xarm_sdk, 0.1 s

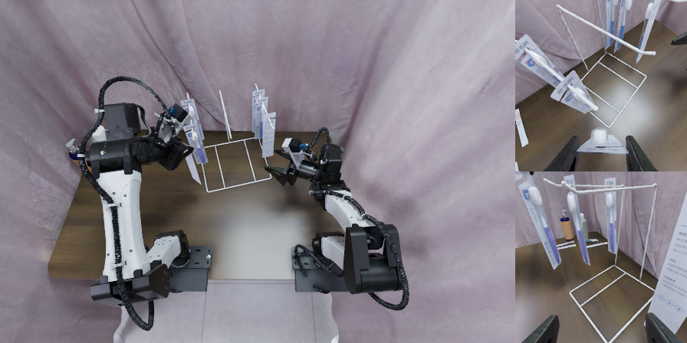R 261 -64 205, 42 90 -14, 90 -43 -4, 70. L 227 182 327, 60 -41 -68, -61 -79 -6, 41. Camera -183 -11 907, 50 -1 -87, 0 -100 1
right.set_servo_cartesian([260.9, -64.2, 204.9, -162.8, -81.5, 47.8])
right.set_gripper_position(635)
left.set_servo_cartesian([226.9, 181.8, 326.7, -174.6, -46.7, -41.8])
left.set_gripper_position(369)

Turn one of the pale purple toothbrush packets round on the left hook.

right.set_servo_cartesian([222.4, -34.4, 209.3, -259.0, -87.3, 156.4])
right.set_gripper_position(637)
left.set_servo_cartesian([218.5, 139.9, 310.3, -179.7, -46.5, -52.3])
left.set_gripper_position(335)
